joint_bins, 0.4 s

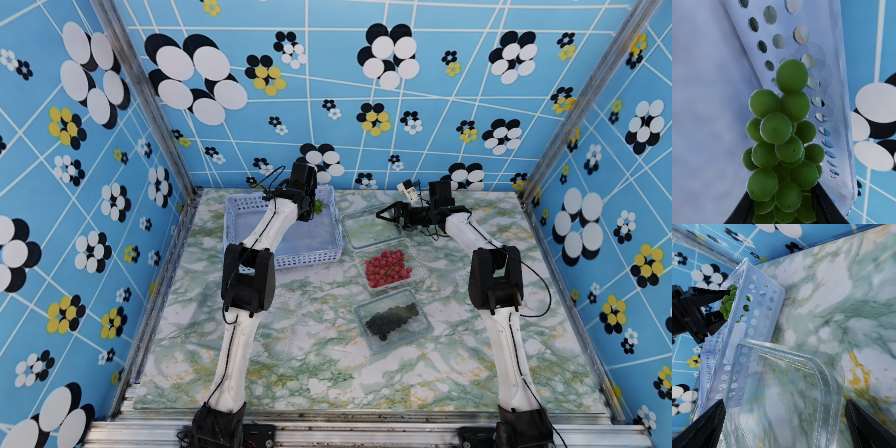R joints 8 155 131 -24 -59 18, 592 -78 57, 23 89 -39, 38 -45 -80, 89. L joints -14 146 133 -38 -6 -90, 631 173 73, 64 -3 -77, 75 -20 63, 30. Camera -95 73 900, 62 0 -79, 1 -100 1

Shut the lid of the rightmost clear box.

128 123 139 106 127 105 243 129 102 119 101 134 149 70
